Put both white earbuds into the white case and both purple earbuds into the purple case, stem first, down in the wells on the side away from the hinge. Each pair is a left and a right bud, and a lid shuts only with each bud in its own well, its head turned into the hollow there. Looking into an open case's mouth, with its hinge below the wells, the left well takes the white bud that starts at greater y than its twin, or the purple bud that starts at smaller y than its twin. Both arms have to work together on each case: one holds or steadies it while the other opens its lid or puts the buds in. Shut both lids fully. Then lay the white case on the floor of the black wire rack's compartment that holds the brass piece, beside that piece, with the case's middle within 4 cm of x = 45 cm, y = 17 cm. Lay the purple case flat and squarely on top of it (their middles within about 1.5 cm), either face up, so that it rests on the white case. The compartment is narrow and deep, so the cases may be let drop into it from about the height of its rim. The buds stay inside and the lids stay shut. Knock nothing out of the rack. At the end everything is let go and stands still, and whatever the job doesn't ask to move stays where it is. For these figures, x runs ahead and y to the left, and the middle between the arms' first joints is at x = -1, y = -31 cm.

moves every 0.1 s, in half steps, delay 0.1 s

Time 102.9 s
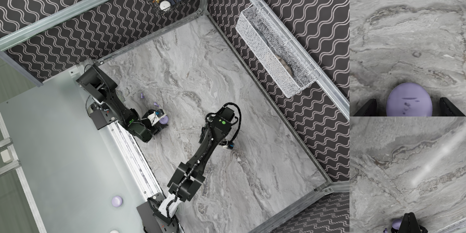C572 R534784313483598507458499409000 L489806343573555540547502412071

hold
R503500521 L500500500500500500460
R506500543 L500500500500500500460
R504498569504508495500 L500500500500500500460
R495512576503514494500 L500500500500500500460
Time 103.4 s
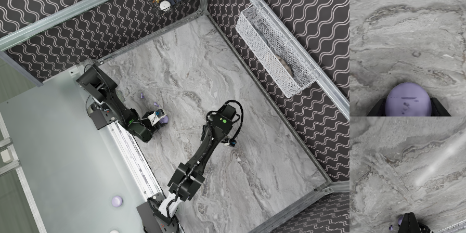C572 R537779319487598513457507410000 L489806343573555540547502412049

R483522567500516496500 L500500500500500500460
R485516575504522491500 L500500500500500500460
R493510582510528485500
R499512572509528483500
R497514577511528482500 L505486502
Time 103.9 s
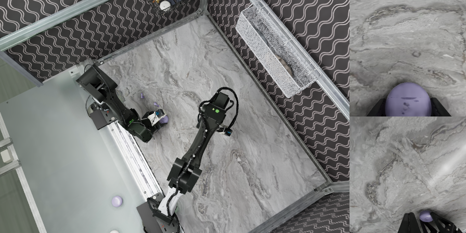C572 R533777333495598521448515416000 L489806343573555540547502412049

R500516585513530481500 L511472503
R502518581511528482500 L514468504
R500526582509524483500 L532454505490508506490
R501532584507522487500 L551448506479518512490
R505544570503516489500 L562448504470530512490
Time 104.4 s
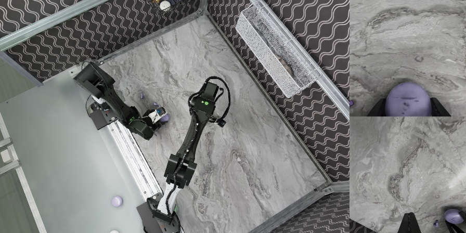C572 R531776348507595529440528425000 L491802347571559539547501412049

R504552553501510493500 L563456494467544511490
R504548528495506496500 L558468481472556507490
R505536518498504497500 L560468473471562498490
R504528516 L566458466472566483490
R501526511 L567450465473566472490
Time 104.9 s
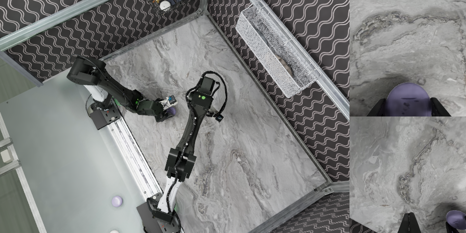C572 R532779353510595530437530428000 L500800352570570513529488405049

R502528508 L565448464479566463490
R502528508 L557454466485566458490
R499528507 L553458468491564455490
R497526504495500498500 L553452472494562448490
R496520500 L558442472499558441490
